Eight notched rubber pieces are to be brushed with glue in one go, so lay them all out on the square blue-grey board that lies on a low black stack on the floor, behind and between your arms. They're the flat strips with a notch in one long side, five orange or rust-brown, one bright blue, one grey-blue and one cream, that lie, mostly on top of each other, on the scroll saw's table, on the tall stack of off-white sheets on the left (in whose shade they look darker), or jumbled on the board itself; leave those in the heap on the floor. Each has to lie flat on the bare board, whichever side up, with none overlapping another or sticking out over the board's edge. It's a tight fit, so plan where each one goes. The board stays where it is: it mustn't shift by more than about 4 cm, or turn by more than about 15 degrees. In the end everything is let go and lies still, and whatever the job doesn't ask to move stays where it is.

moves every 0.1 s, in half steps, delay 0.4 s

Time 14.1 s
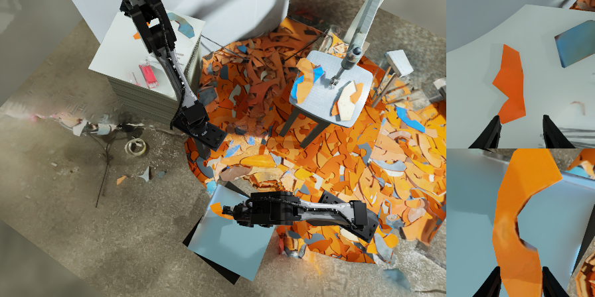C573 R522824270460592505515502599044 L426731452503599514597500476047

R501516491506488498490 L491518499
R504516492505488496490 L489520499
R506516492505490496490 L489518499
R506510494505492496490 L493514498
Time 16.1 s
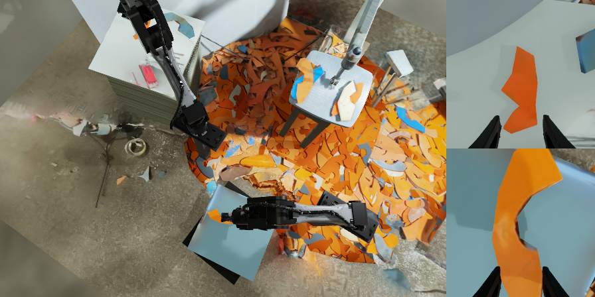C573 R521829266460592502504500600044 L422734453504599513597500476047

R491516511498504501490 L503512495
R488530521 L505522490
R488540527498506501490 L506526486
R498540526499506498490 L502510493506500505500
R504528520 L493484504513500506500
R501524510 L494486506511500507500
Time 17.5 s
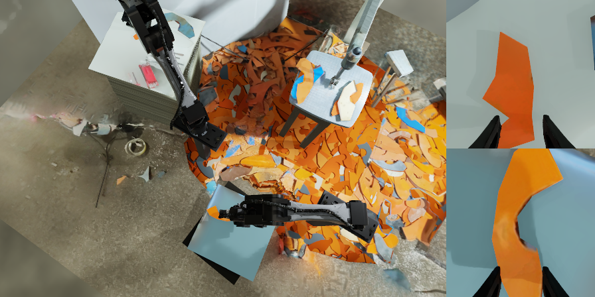C573 R519838269461592504507499600044 L424742450505599511597498476047

R516516503 L496512501
R516516503 L496512501
R516516503 L496512501
R516516503 L496512501
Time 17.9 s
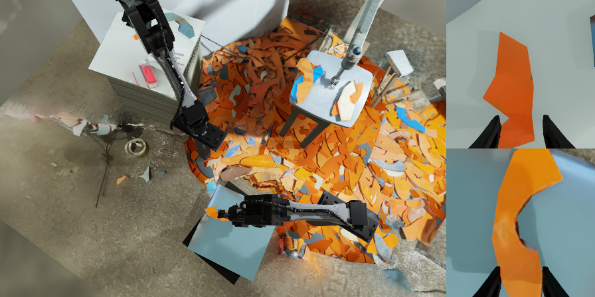C573 R517839269459591503507499600044 L424742450504599512597499476047

R518516505 L496512501
R518516505 L496512501
R519506507 L496506501500500500460
R521496508 L496500501500500500460
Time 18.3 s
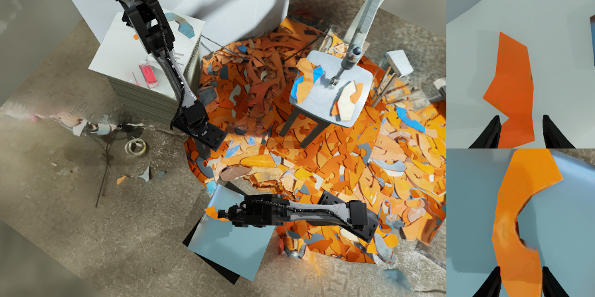C573 R516839269459591503507500600044 L424742450504599512597499476047

R521502508 L500500500500500500470
R519508507 L500500500500500500470
R512510505 L500500500500500500471
R514512504
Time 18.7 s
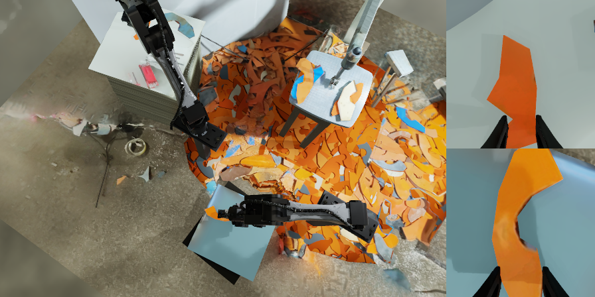C573 R517839269458591503507500600044 L424742450503599513597500476031

R514512504
R514512504
R514512504
R514512504
R514510506
R514510504
R514510504
R515494489
R516476472
R517482474
R508488481
R490494488
R487494492
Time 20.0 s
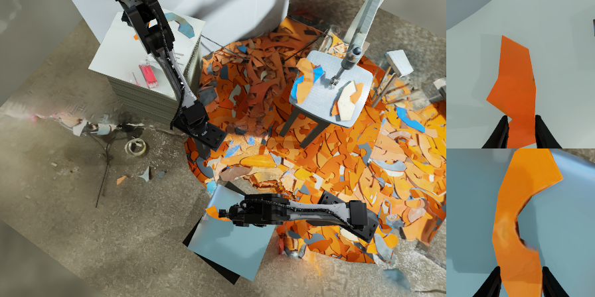C573 R518839270458591503507500600044 L424742450503599513597500476030

R487494492
R489492493
R489492493
R491494492
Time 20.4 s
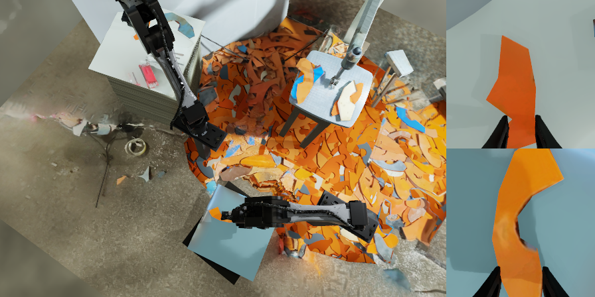C573 R521839268461592504507499600044 L424742450503599513597500476030

R492494494
R492494494
R492494494
R492494496
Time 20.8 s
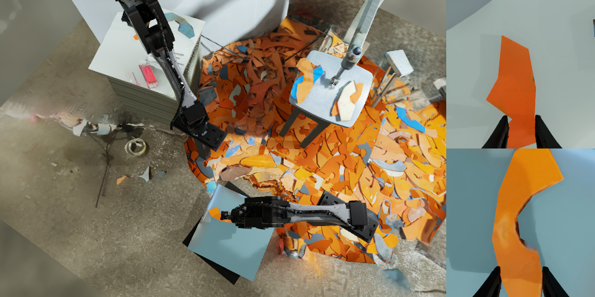C573 R521839268461592504508499600044 L424742450503599513597500476030

R492494496
R493494498
R493494498
R493494498499500503518
R494494500499500503518
R494494500501500502517
R494494500
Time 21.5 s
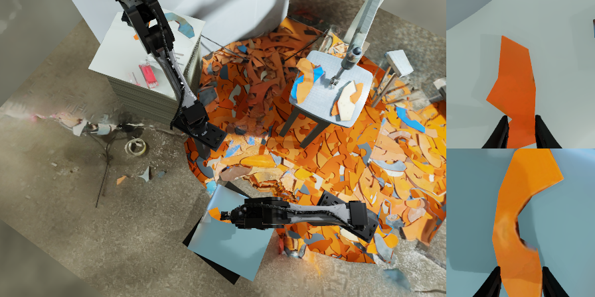C573 R521839267461592504508499600044 L424742450503599513597500476030

R494494502
R494494502
R494494502
R496496501
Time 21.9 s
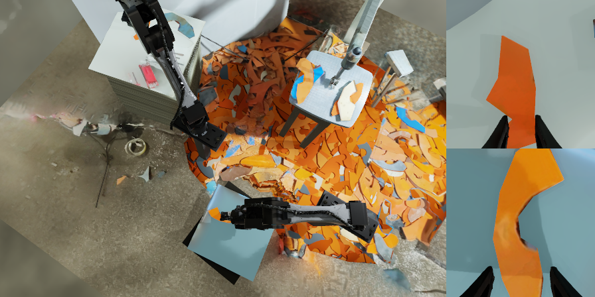C573 R521839267461592504508499600060 L424742450503599513597500476030

R499498503
R486490502499500504500 L498496501
R475480502500500506500 L500490500
R469470501501500508500 L498478501
R471466503501500508500 L498466501
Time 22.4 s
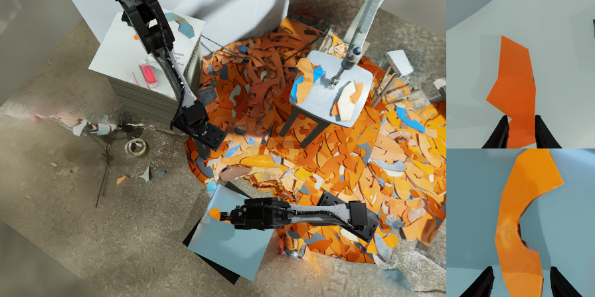C573 R520838267461592504508499600060 L424742450503599513597500476030

R490464503 L498452501
R507464502499500498500 L501444497
R516464510499506496500 L520458483497502499490
R516462516499510496500 L538476467495504497490
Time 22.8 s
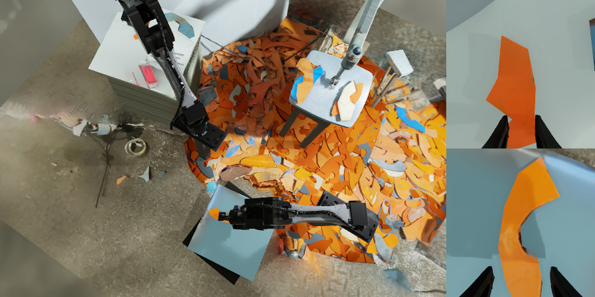C573 R517835267458591504508499600060 L424741450503599513597500476030

R521460525499516496500 L560486450492508496490
R527458531500520494500 L569468447498510501490
R529454539499522492500 L572450456506514505490
R530450541499524492500 L572448462511516507490
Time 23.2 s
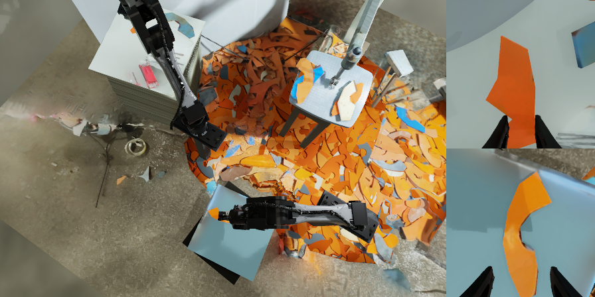C573 R517829267458591504508499600060 L424735450503599514597500476030

R532448542500524494500 L568456462511516507490
R534450542501524491500 L566468458510516505490
R539452542501524491500 L566472456510518505490
R539450542501524491500 L566472456512518505490
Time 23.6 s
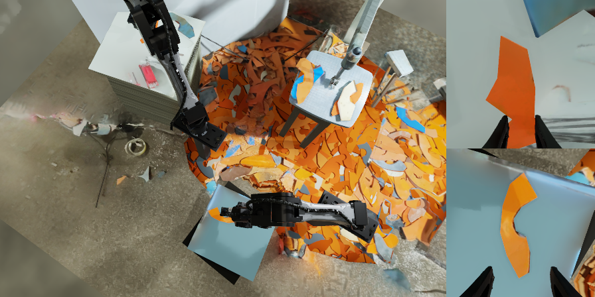C573 R521821270461592506516501599060 L435735440507600506596495472030

R541450542501526491500 L566470458513518506490
R541448542501526491500 L566470458514518504490
R541448542502526493500 L568474455514520504490
R545448542502524493500 L569478453513520502490
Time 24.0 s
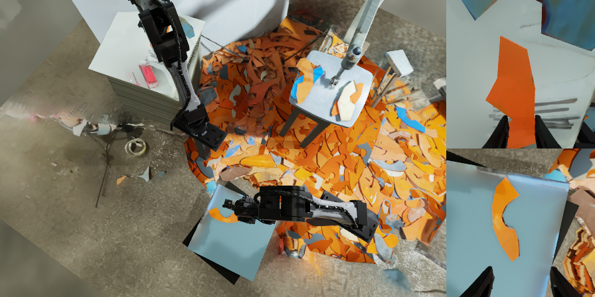C573 R524811275463592509526501597060 L446732431508600506593495465030

R547450542501524491500 L567480453513520502490
R547450542501524491500 L569482453513520502490
R546448540501524491500 L568484451513520500490
R550448539501524491500 L570486450512520498490
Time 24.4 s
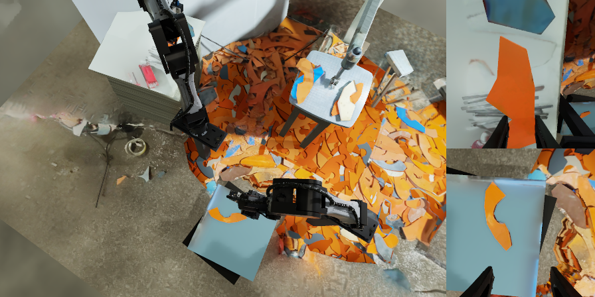C573 R529800280465593513537501593060 L457729423507599508590497457030

R554448537501524491500 L570488448512520498490
R556448539501526491500 L573492445511520496490
R556448539501526491500 L572494443511518496490
R556448539501526489500 L572496442511518494490
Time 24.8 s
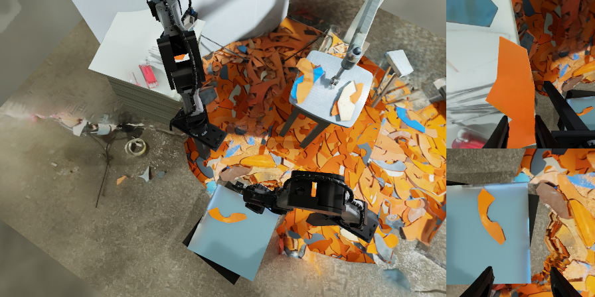C573 R533790286467593517547501588060 L468727414507599510585499448030

R558448538501526489500 L572500442510518493490
R562450535499524490500 L571502440508518493490
R565452534499526490500 L572506435506516492490
R567454531498526488500 L571508433506516492490
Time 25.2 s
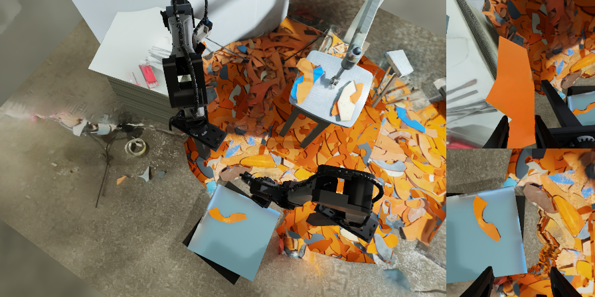C573 R539779292468593521557501582060 L479726405508599514578502437030

R564454530500524487500 L567510433504514492490
R566454529500524487500 L565514433503514491490
R567454531500526487500 L563516434503514491490
R567454531499526490500 L559520435502512493490
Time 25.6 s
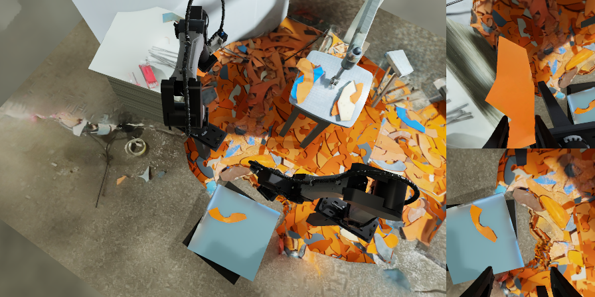C573 R544768297470592525567502574060 L490727395512598517569504428030

R565452532499526490500 L558522438502512493490
R561450533499526492500 L554524439502510493490
R555446533501526491500 L551526444504508492490
R553446534502526493500 L553528448506508492490
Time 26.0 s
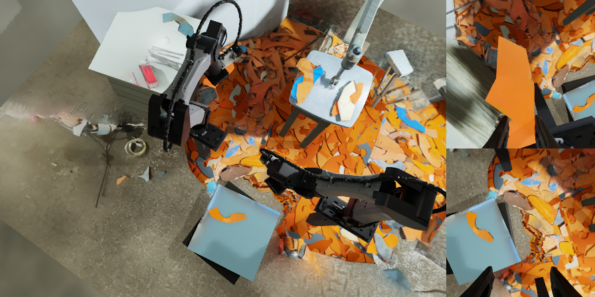C573 R551758302473592529575502566060 L502729384518597516558503419030

R553446534502526493500 L556530451505506490490
R555448533502526493500 L557530455505506490490
R555450533502526493500 L558534457505504490490
R555450533502524493500 L559536456505504490490
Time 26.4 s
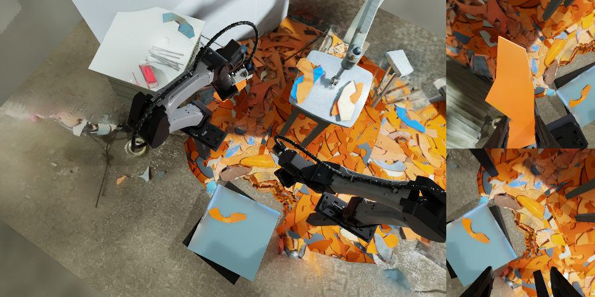C573 R559749307477592532583501556060 L511733372521597511546500411030

R553452534503524495500 L559538456503504489490
R552452532503524495500 L559540456503504489490
R550454532503524495500 L561542455502506487490
R550454530503524495500 L563542453502508487490
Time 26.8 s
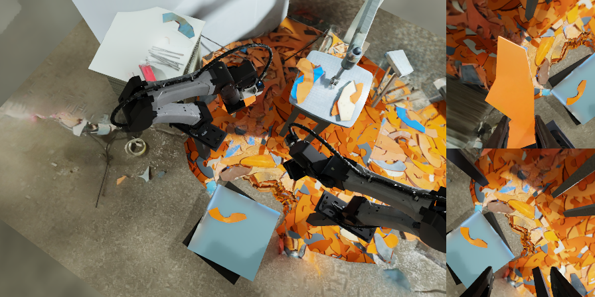C573 R566741312481591536590501544060 L518738361523597507534499406030

R548456533503524495500 L562544451501508485490
R548458531503524495500 L564544450501508485490
R548460533505524496500 L563544448501508485490
R548462531505524496500 L563546446501508485490
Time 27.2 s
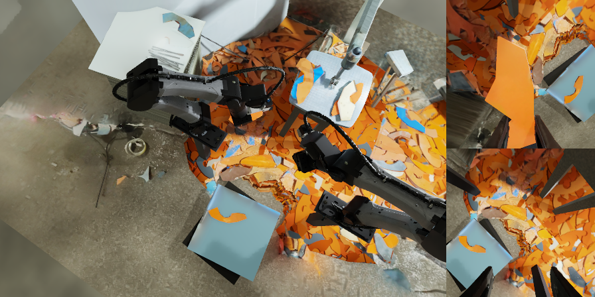C573 R574733316485590540594501533060 L525746351521598504525498403029

R546462534505524496500 L560548445501508485490
R543462535505522496500 L556548446500508485490
R543464535505522496500 L554548447500508485490
R542468533503522497500 L554548445500508485490
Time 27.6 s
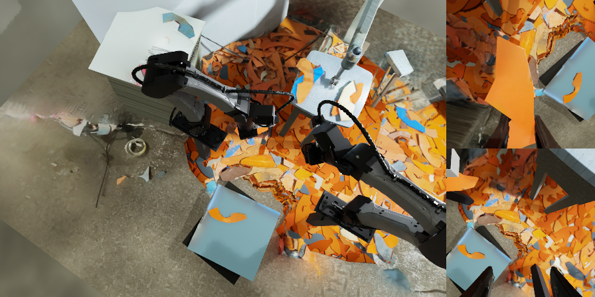C573 R580728321490590543598501521060 L530755342519598501516498401029

R542470533503522497500 L556548440500508485490
R541472535505522496500 L561546434497508484490
R538476534503520495500 L564542436497508484490
R539480536503520495500 L557542436497508484490
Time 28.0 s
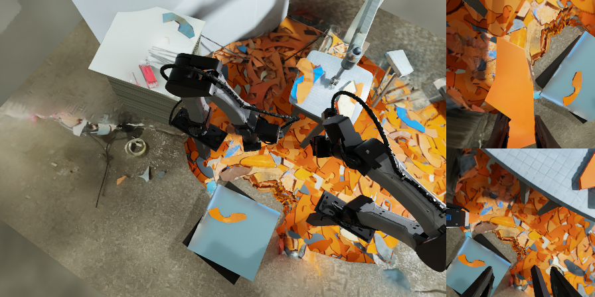C573 R586723325494589546599501510060 L534765333517599500508499400029

R537480537503520495500 L551546436496508487490
R537482538503520495500 L545548435496506489490
R536482539503520495500 L542552434497506490490
R536484541503522495500 L540552433498506492490
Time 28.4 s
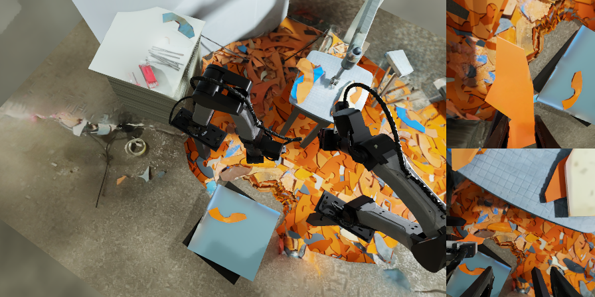C573 R592719329499588548600502500060 L538775324515599500501499400029

R536484539503522497500 L535554432498506492490
R536486541503520497500 L529554434498504494490
R534486542505520496500 L524556436500504494490
R533486544505520496500 L522556436501502496490
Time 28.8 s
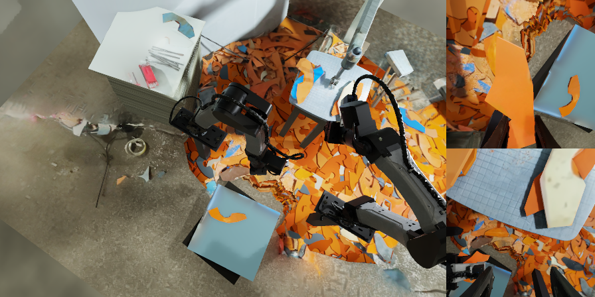C573 R597717333504587549600501491060 L542785314515599498495499400029

R530486547505520496500 L518556438501502496490
R531486551505520496500 L516556438
R530486554507520496500 L512556439501500496490
R530488554507518496500 L510558440501500497490
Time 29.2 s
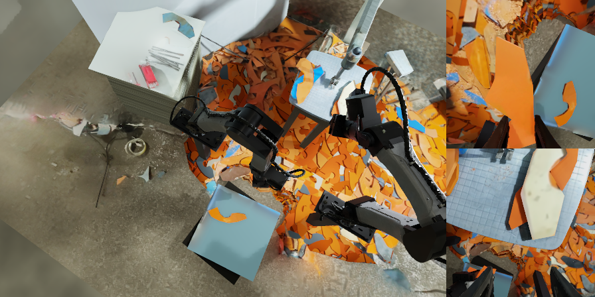C573 R601716337508587548598501482060 L545796303513599498490499400029

R528488554507518496500 L508556441
R528490554507518496500 L505556442503498497490
R526490557507518496500 L498558446
R526492555505518496500 L495556451506498500490
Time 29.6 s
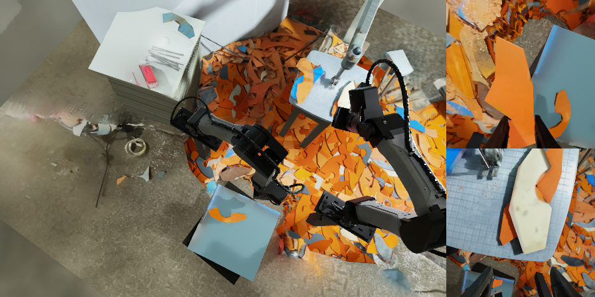C573 R605715342513587547596500474060 L547806292513599497487498401029

R521492546505514496500 L495540472506498500490
R520494542505514496500 L495530478506496500490
R518494536505512496500 L495526483506496500490
R518494538505512496500 L496528480506496498490
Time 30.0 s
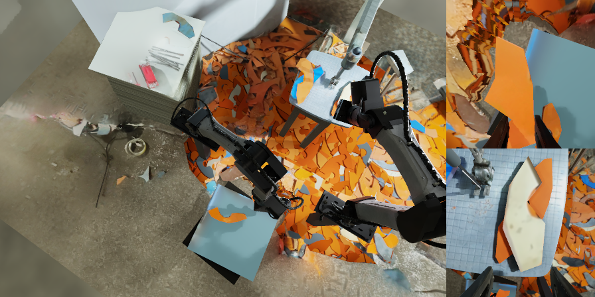C573 R607715348516587547594500467060 L549816281513599495486497401029

R518496536505510496500 L493526483506498498490
R517496532505510496500 L492520494506498500490
R516496531505508496500 L495516497506496498490
R514494529505508496500 L497514497506496498490
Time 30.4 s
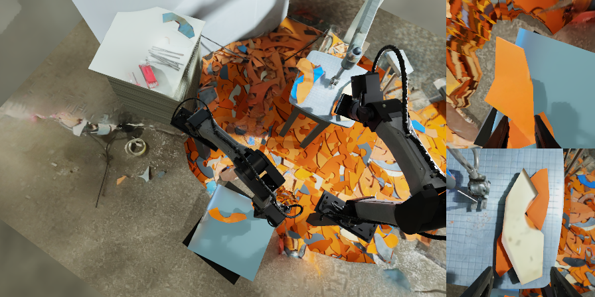C573 R609715351519587546593500463060 L549821275513599495486497401029

R514494531503508497500 L494514495506498498490
R514494531503508497500 L494514495506498498490
R515496529503508495500 L494514495506498498490
R514498523503508495500 L496512499508498498490
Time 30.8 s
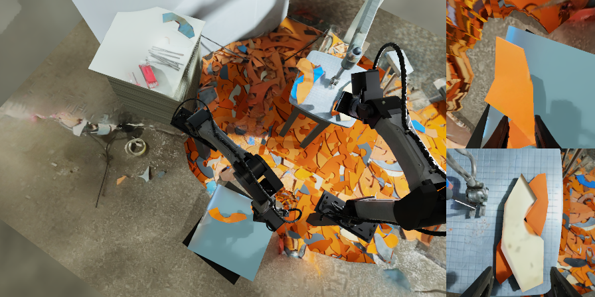C573 R609715353520586546592500461060 L548824272512599496487497401029

R513498521503506495500 L497508505508498498490
R512498519503506495500 L497504509506500498490
R512498519503506495500 L497502511506500498490
R512498519503506497500 L497502511506498498490
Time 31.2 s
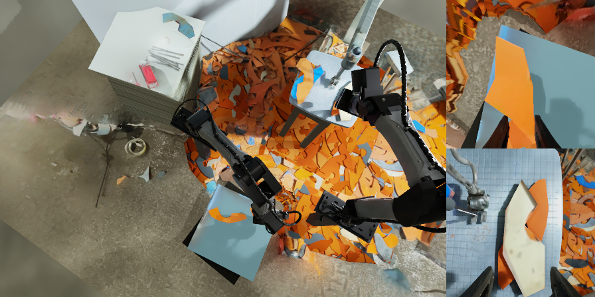C573 R610714355520586546591500460060 L548826269512599496487497401029

R512498519503504497500 L497502511506500498490
R509498516 L497502509
R506498511 L496502508
R502496506 L495502506
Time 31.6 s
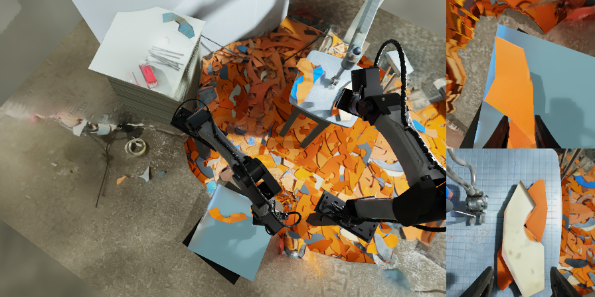C573 R610714356521586546591500459060 L548827269512599496487498401029

L495502504
L495504504
L497502503
L497502503
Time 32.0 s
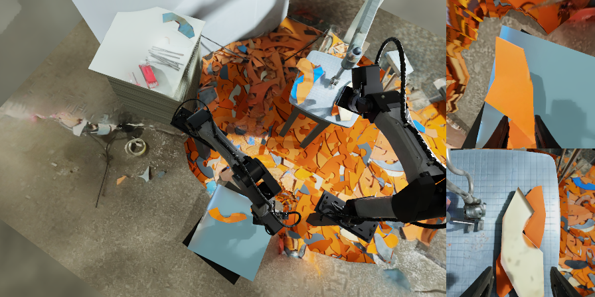C573 R611714357523585547590499457060 L548827270513599498488499401029

hold
hold
hold
hold
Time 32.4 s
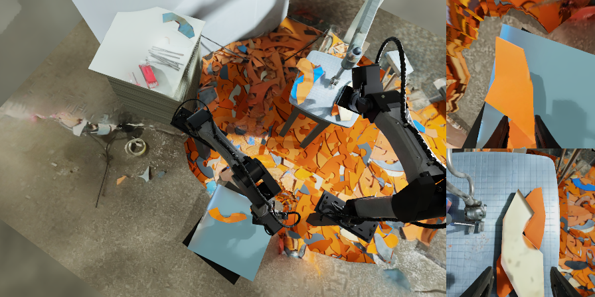C573 R611714358523585547590499457060 L548827270513599498487500401029

R500516500498504501517 L505518496499502498490
R500528500498504501517 L509532495499504498490
R499538498498506501510 L514540491497506499490
R500542494497506499500 L517532486497508497490
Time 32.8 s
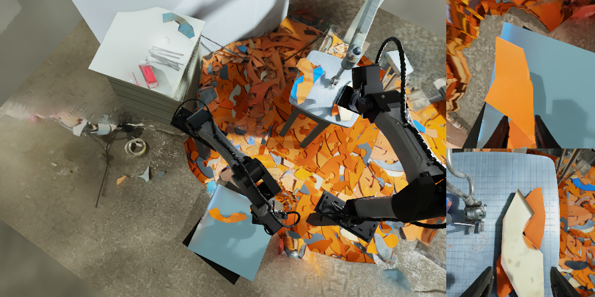C573 R611714358523585547590499457060 L547827270513599499487500401029

R499540492 L521520481494508495490
R500536494 L521512479494506495490
R501532496 L519510481494504495490
R500532494 L518512484494504495490
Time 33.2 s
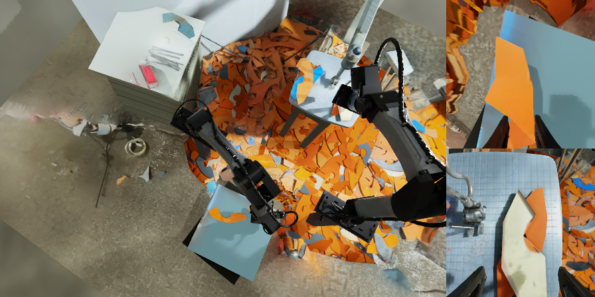C573 R611716358523585547590500456077 L546833272511599501487502401029

R500532494 L515514487495504497490
R499534492 L517514486495504497490
R499530492 L516508484494504495490
R499524492 L515502483494504495490
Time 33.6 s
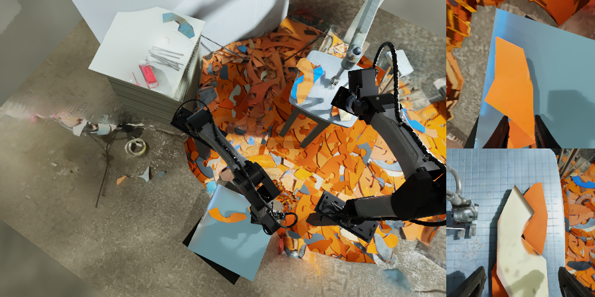C573 R612719358524585547589500454077 L547836271512599500485502401029

R499520492 L514498485494502495490
R499518490 L516498484494502495490
R499516490 L516498484494502495490
R500508494 L517498486494502495490
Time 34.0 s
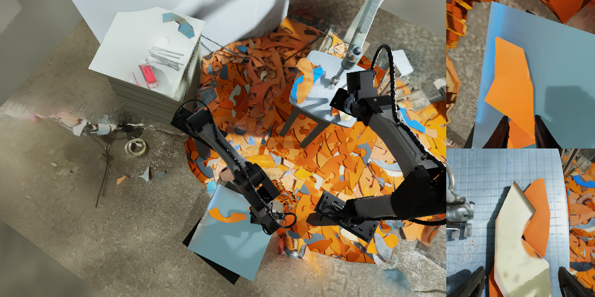C573 R612722359524585547589500454077 L547839271512599501485502401029

R499506496 L515498487495502497490
R499504496 L513498488495502497490
R499504496 L512498486495502497490
R499504496 L509498489495502497490
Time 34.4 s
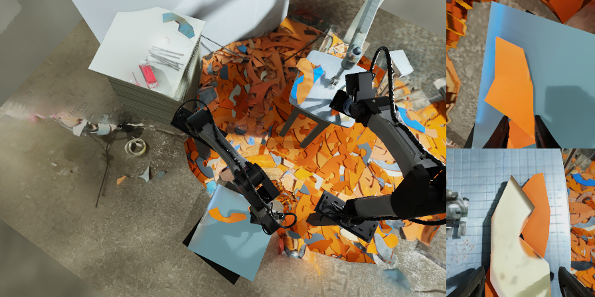C573 R612723358525585546589499454077 L547839271511599501485502401029

R499504496 L508498491
R499504496 L506498492
R499504496 L506498494
R499504496 L506498494
